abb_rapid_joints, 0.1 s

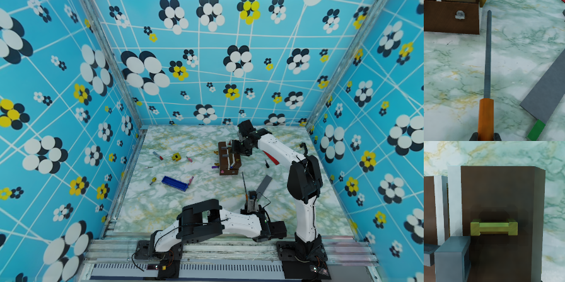R joints 27 122 106 -49 -8 28, 448 -51 115, 31 33 -89, 4 -94 -34, 51. L joints -85 125 85 -44 -59 -86, 188 -94 64, 86 3 -52, 6 -100 4, 12. Camera -118 69 883, 64 1 -77, 1 -100 -1
T_ROB_R: MoveAbsJ [27.3,121.7,105.9,-49.4,-8.5,28.3], vmax, fine, tool0;
T_ROB_R: g_MoveTo 51.1;
T_ROB_L: MoveAbsJ [-84.7,125.2,85.0,-44.4,-59.5,-86.1], vmax, fine, tool0;
T_ROB_L: g_MoveTo 11.7;

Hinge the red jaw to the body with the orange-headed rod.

T_ROB_R: MoveAbsJ [27.2,122.1,105.7,-49.1,-8.6,27.5], vmax, fine, tool0;
T_ROB_R: g_MoveTo 11.0;
T_ROB_L: MoveAbsJ [-84.5,124.5,84.8,-46.0,-59.9,-85.7], vmax, fine, tool0;
T_ROB_L: g_MoveTo 0.0;
